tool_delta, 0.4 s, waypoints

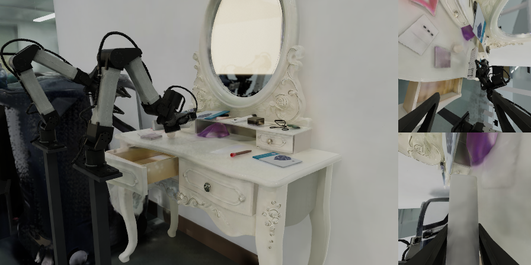R -122 262 1413, 3 38 92, 22 90 -38, 47. L -350 180 1487, 88 47 -11, 43 -86 -27, 90. Camera 346, 0 21 98, 100 0 0

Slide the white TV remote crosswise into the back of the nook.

R519432485536514523488 L489538569452504478495
